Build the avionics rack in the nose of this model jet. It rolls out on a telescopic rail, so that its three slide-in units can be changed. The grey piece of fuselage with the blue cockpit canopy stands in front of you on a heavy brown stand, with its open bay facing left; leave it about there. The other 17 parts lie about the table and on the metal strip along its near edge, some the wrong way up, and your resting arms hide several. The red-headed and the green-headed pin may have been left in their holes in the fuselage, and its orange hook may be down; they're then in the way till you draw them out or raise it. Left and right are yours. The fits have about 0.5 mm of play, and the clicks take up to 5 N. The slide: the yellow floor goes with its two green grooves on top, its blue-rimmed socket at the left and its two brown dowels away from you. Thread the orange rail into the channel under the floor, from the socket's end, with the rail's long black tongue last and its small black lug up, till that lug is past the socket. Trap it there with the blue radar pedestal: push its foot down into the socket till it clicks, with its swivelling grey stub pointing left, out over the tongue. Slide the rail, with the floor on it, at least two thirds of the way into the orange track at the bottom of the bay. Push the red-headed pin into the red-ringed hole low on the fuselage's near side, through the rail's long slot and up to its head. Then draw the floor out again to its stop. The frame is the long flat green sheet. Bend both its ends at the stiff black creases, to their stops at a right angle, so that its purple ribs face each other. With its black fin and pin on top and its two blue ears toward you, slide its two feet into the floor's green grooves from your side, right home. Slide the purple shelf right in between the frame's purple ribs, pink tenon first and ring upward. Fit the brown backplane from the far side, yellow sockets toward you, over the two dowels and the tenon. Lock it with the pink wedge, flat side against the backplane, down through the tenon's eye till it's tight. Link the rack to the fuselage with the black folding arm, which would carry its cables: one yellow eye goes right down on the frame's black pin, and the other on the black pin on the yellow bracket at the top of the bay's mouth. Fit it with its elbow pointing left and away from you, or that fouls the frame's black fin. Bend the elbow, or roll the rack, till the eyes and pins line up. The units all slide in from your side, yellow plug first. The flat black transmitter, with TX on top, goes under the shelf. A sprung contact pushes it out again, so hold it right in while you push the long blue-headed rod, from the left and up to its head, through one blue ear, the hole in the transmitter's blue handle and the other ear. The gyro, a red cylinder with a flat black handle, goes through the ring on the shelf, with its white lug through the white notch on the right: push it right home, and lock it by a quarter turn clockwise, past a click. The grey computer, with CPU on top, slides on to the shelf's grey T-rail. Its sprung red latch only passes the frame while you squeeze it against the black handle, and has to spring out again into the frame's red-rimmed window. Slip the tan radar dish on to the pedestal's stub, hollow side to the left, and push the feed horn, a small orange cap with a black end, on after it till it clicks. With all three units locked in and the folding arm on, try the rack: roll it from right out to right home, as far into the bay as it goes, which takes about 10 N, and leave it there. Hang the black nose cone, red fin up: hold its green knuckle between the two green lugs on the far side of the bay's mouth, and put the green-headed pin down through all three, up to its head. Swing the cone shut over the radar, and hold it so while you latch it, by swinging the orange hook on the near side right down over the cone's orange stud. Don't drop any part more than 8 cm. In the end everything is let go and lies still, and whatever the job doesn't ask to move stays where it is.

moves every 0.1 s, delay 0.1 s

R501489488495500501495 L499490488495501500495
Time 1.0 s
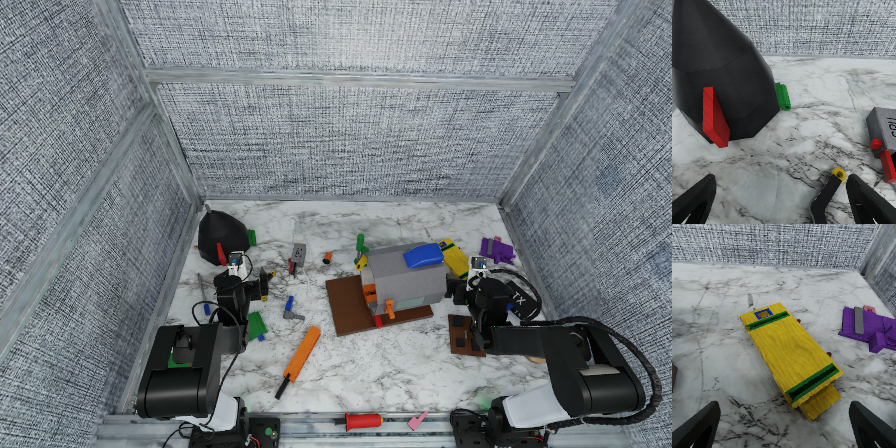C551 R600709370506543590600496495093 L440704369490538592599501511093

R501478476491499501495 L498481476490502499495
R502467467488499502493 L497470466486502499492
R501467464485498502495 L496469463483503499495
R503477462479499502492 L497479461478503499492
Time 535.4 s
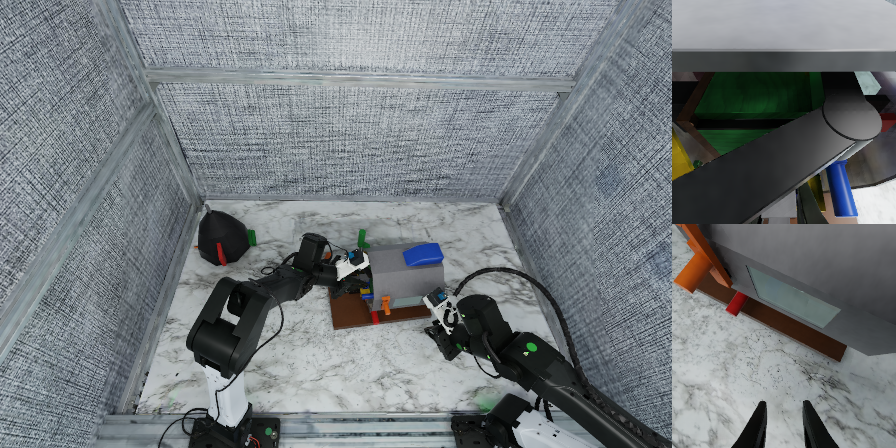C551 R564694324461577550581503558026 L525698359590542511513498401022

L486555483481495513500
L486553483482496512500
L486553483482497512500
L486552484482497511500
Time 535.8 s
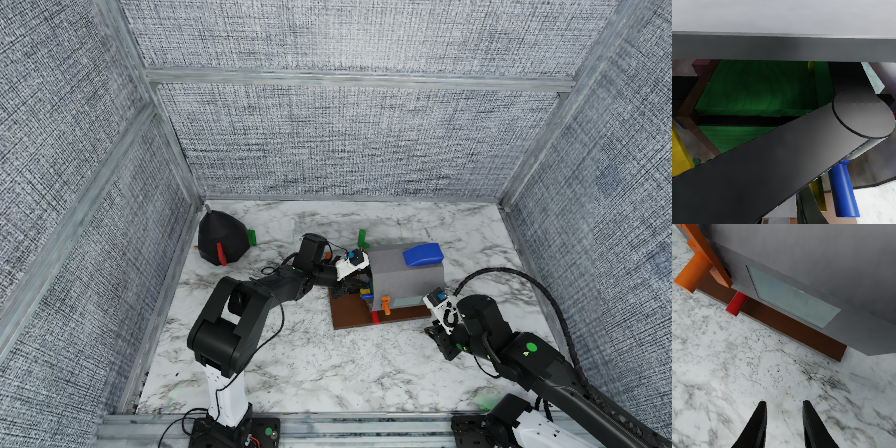C551 R564694324461577550581503558026 L525698360590542511513497401022

L486551484483498511500
L486550483484497510500
L486550483484496510500
L486551483485495510500
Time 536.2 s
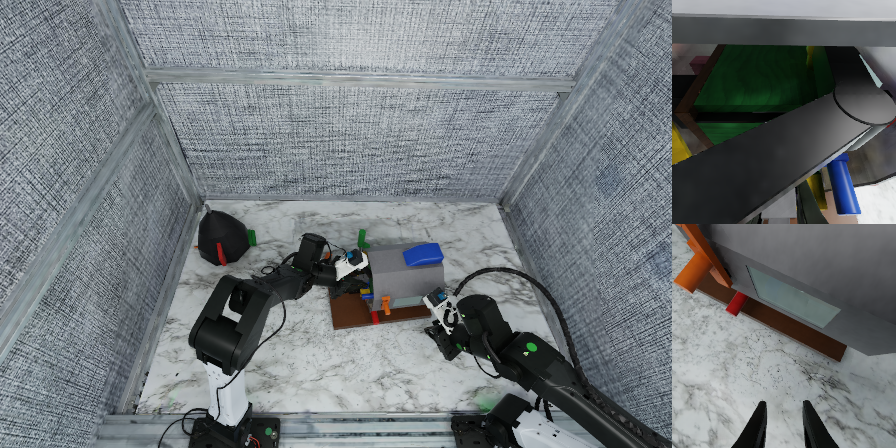C551 R564694324461577550581503558026 L525699360591540509511497401022

L486551483485495510500
L487551483485494511500
L486552483485492512500
L486552482485491513500
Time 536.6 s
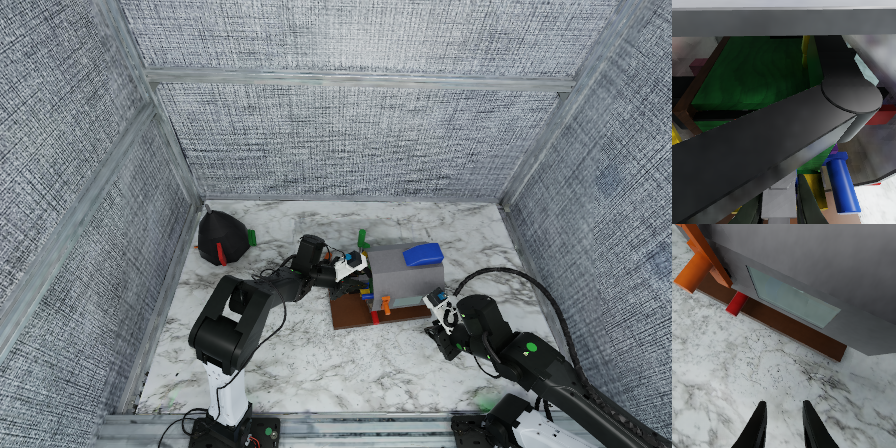C551 R564694324461577550581503558026 L525699359592538510511500401022

L486552481485490514500
L486552481485491515500
L486553481485492516500
L487553481485493517500
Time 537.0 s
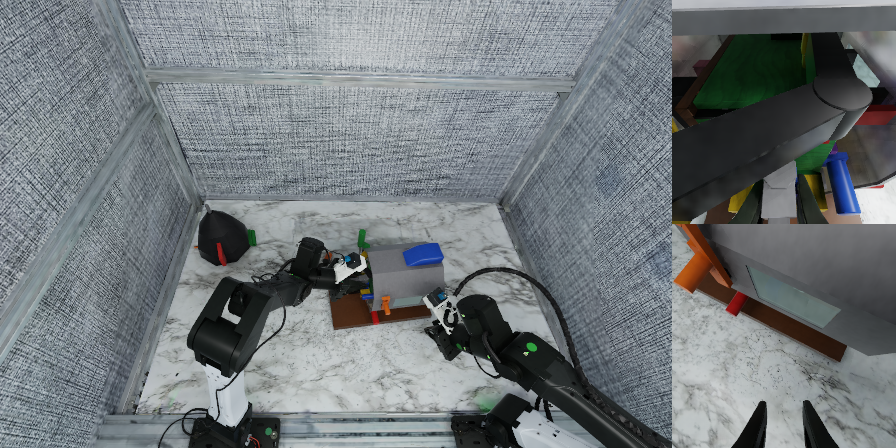C551 R564694324461577550581503558026 L525699359592537513514502401022

L487553481485494517500
L486553481485496518500
L487552481485497518500
L487552481484498519500
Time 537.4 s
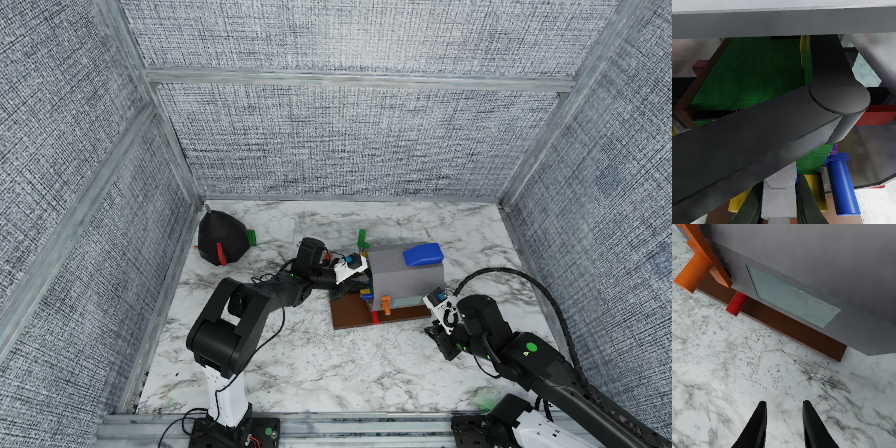C551 R564694324461577550581503558026 L525699359591539513514502401022

L487552481484499519500
L487551482484499519500
L486551482484498518500
L487551482483497517500
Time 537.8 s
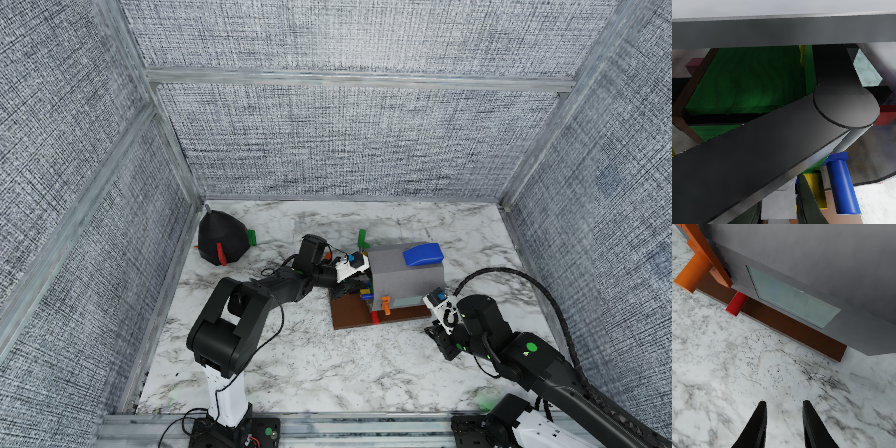C551 R564694324461577550581503558026 L525699359590543511512502401022

L487551482483496517500
L487551482483495515500
L487551482483495513500
L487551482483494511500
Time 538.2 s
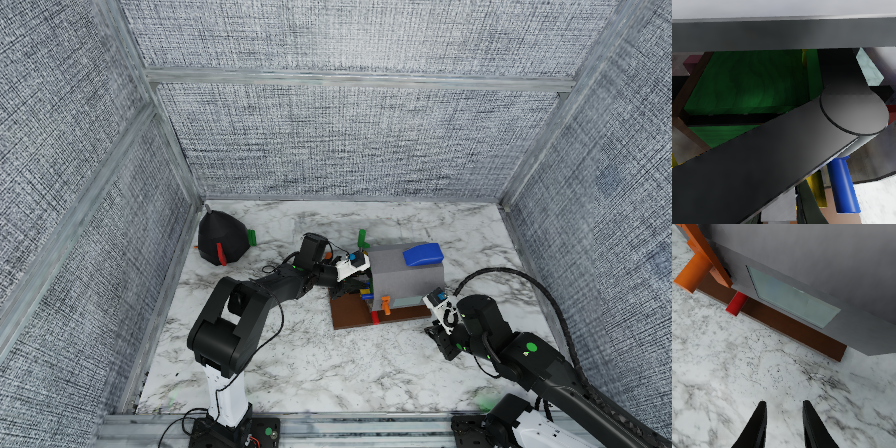C551 R564694324461577550581503558026 L525699359589544510511501401022

L487551482483493510500
L487551483483493511500
L487551483483494512500
L487551482483494512500
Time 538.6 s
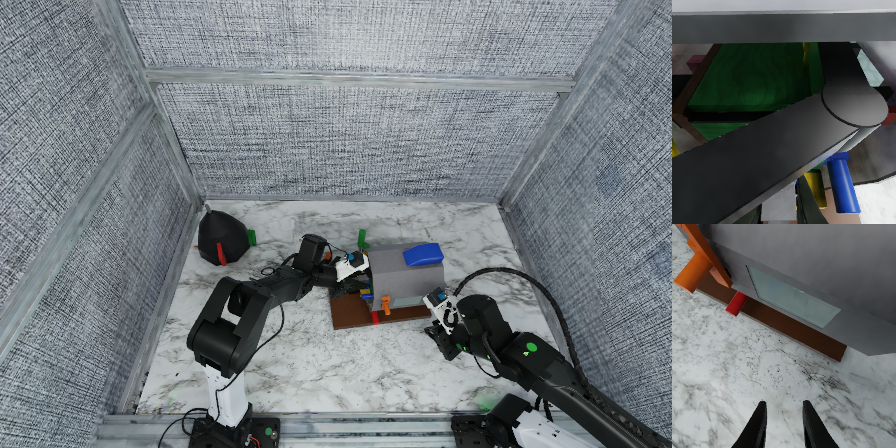C551 R564694324461577550581503558026 L525699359590543511512500401022

L487551482484494513500
L487551483484494513500
L487551483484495513500
L487551482483495513500
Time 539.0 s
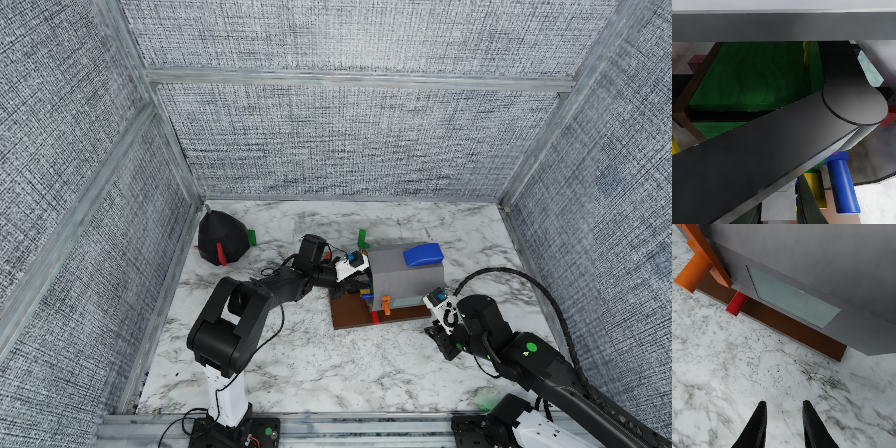C551 R564694324461577550581503558026 L525699359590542511513500401022

L487551482484495513500
L487551482484495513500
L487551483484495513500
L489549483484495513500
L491547483485496512500
L493545483486496511500
L495543483487496511500
L497541484487497510500
L499540483487498510500
L500538483488498509500
L502536483489498509500
L504534484490499508500
L506532484490500507500
L508530484491500507500
L510528484492501506500
L510528484492501506500
L508529484491501506500
L508528484491501506500
L508528484491501506500
L508528484492501506500
L508529484491501506500
L508529484492501506500
L508528484492501506500
L508529484492501506500
L508528484492501506500
L506523488493500505490
L503517492495500504490
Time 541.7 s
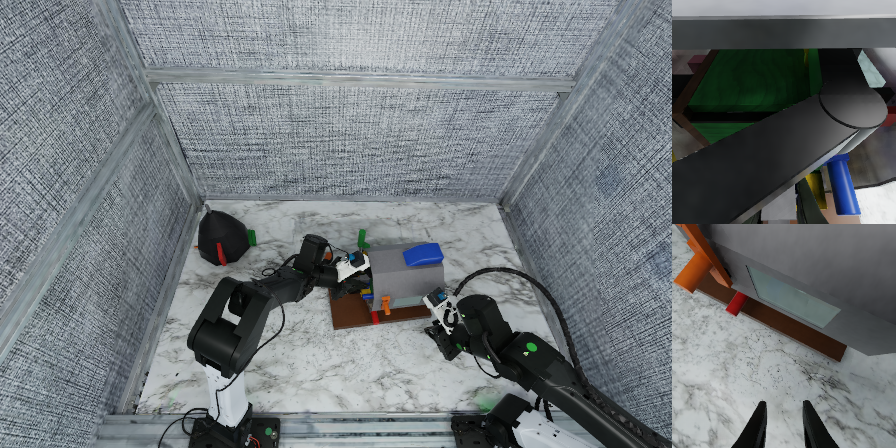C551 R564694324461577550581503558026 L525699359590542512513500401022

L502511495497500503490
L500506499498499502490
L500506498498499502515
L500506498498499502516
